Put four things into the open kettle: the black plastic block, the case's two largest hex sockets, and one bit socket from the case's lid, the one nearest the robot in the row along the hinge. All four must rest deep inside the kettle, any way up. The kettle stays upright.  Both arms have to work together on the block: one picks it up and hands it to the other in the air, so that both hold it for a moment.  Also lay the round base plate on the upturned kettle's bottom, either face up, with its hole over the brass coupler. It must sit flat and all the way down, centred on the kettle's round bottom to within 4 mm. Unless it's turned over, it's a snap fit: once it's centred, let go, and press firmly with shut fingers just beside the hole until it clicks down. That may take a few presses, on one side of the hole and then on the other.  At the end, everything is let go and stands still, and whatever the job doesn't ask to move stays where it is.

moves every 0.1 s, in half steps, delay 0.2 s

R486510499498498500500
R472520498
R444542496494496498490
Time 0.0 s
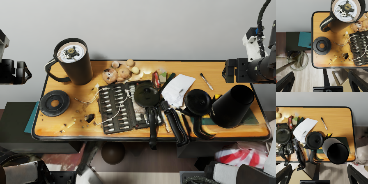C561 R579632339499588547600501500093 L407633338501589546600499500093

R420552496494494498490
R400562497492494497485
R394568499492498497491
R392574501492500497486
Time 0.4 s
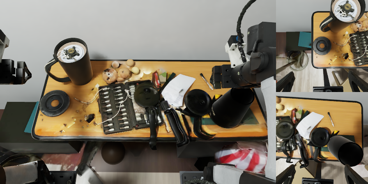C561 R568640337496591541600501507082 L407633338501589546600499500093

R392578503494502496490
R390580508494504498486
R386584510492504499491
R384584510492504499486
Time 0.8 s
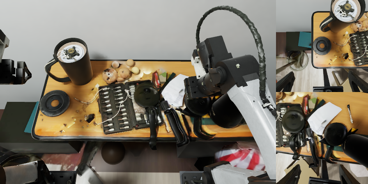C561 R548653335495594533599499516064 L407633338501589546600499500093

R382584510492502499490
R382584508492502499486
R380584506492500499490
R388586504492500499488
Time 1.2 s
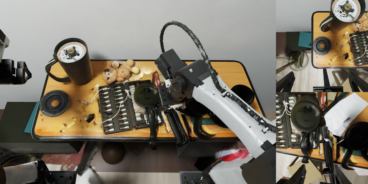C561 R528668334496597525598499521047 L407633338501589546600499500093

R394586501494498500493
R418578502498502502495
R438570500502502506500
R462556499502504506500
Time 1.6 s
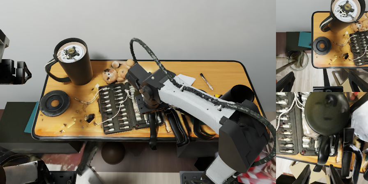C561 R512684333499599517597497525034 L407633338501589546600499500093

R480552495
R486534497
R490520497
R494512496
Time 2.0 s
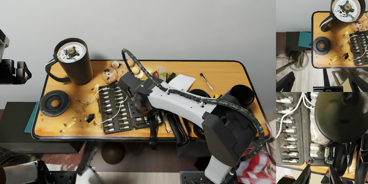C561 R506693333497598518597499524033 L407633338501589546600499500093

R498510494
R501510492
R501510492
R504508494
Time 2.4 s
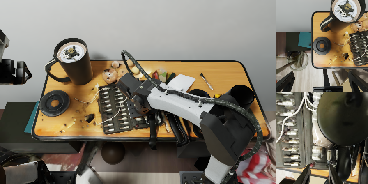C561 R505694333495598519597500524033 L407633338501589546600499500093

R502504496
hold
hold
hold
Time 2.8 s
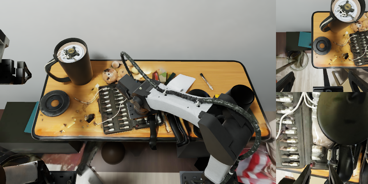C561 R505695333496598518597499524033 L407633338501589546600499500093

R498514494500498498500
R493528488500496498500
R491542489
R490546495502496500500
R490540505
R491532509506498504500
R491518511506500506500
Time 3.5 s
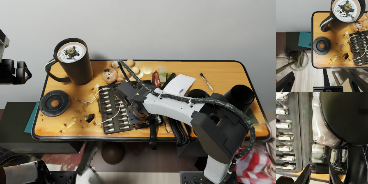C561 R504702329499599516596497526033 L407633338501589546600499500093

R491506511506500506500
R491498511504500504500
R493496511
R495498508504500502494
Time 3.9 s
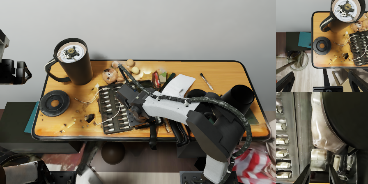C561 R504705329497599517596498526033 L407633338501589546600499500093

R495496508504500502494
R497496508504500502488
R498496506502500502488
R498496504502500500488
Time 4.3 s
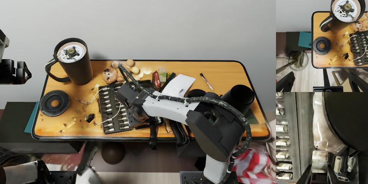C561 R504705330497598517596499526025 L407633338501589546600499500093

R500496504502500500489
R500498504502500500494
R500498502502500500494
R498498502500500500494
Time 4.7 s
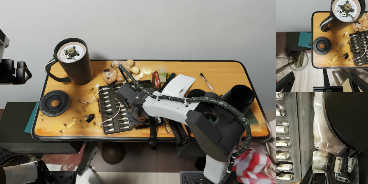C561 R503705330497598518596499526020 L407633338501589546600499500093

R500498502500500500504
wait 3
R498478502
R498460502
R500424502
R506396500
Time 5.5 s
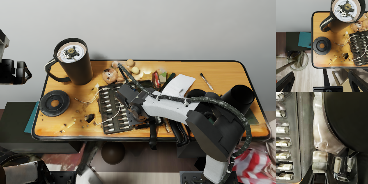C561 R503705330497598518596498526020 L407633338501589546600499500093

R538374497502506502500
R568368495502512500500
R616386494500520498500
R646406498498526494500
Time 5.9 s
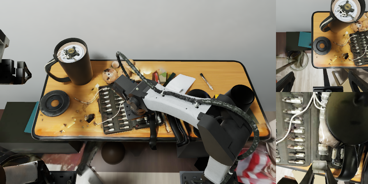C561 R502693332495598519596499526020 L407633338501589546600499500093

R664420497498530494500
R666428491495528492500
R663436485493526492500
R659438483494524494500
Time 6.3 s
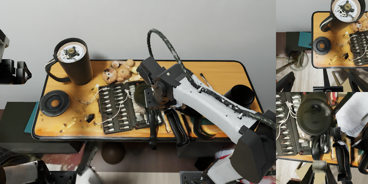C561 R523673335497597523600501509020 L407633338501589546600499500093

R653432485496524496500
R646424488498522500500
R640424490500520502500
R636432489498518502500
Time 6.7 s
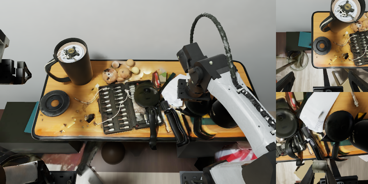C561 R550663336505597523599498489020 L407633338501589546600499500093

R627452487498516502500
R619470488498514504500
R604496491496510504500
R592508498496508506500
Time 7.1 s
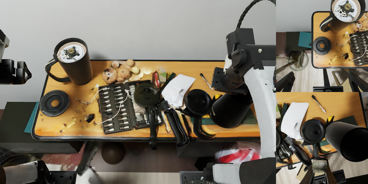C561 R575652337510597524596497471020 L407633338501589546600499500093

R564510504498502506500
R549506509502500506500
R521498513506496506500
R505494514508494505500
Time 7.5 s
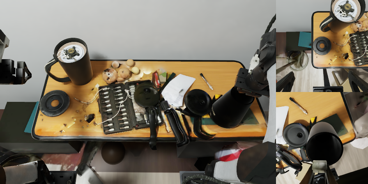C561 R591653335512598519592496462020 L407633338501589546600499500093

R497494512508494505500
R495494510508496503500
R497494508506498504500
R497494508506498504500
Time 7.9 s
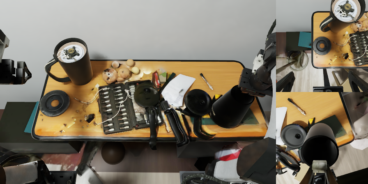C561 R594654336511598519593496463020 L407633338501589546600499500093

R496496506504498504500
R496496504
R498496502
hold
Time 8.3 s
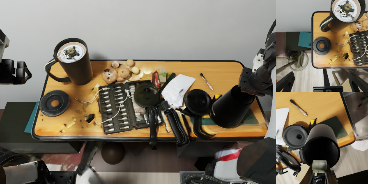C561 R594654336510597520593498464020 L407633338501589546600499500093

hold
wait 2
R506516502502502500500
R512532503
R515556507
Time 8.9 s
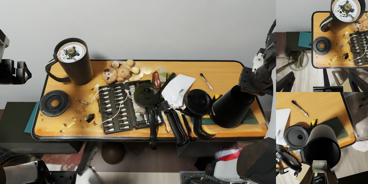C561 R594653337509597522593499464020 L407633338501589546600499500093

R511570509
R507566516
R505558518
R505538514
